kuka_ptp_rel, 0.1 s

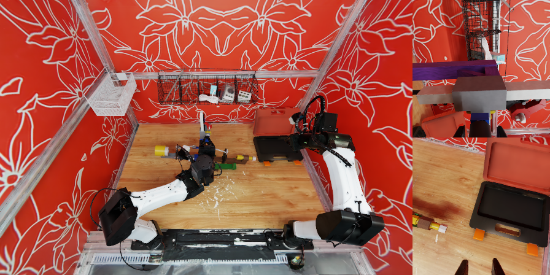R joints -9 79 88 -60 -18 -20, 352 -315 290, 66 19 -73, 28 -96 0, 20. L joints -54 80 50 33 -53 -84, 336 63 308, 100 -2 1, -1 -6 100, 29. Camera -138 59 881, 65 1 -76, 0 -100 -1

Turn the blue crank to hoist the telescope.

L: GRIP(29.8)
